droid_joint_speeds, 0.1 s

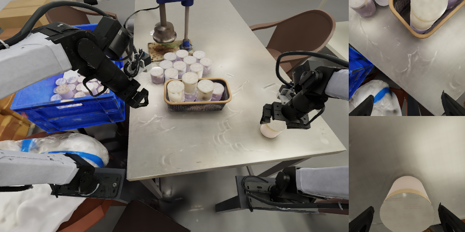R joints -9 79 45 -50 0 0, 233 -336 61, 13 -2 -99, -15 -99 0, 88. L joints -27 75 65 -60 4 10, 250 160 173, 29 -22 -93, -62 -79 0, 91. Camera -80 -1 562, 55 6 -83, 6 -100 -3

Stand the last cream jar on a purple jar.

[0.01, 0.04, 0.00, 0.07, 0.01, 0.01, 0.08, 0.00, 0.00, 0.00, 0.00, 0.00, 0.00, 0.00]
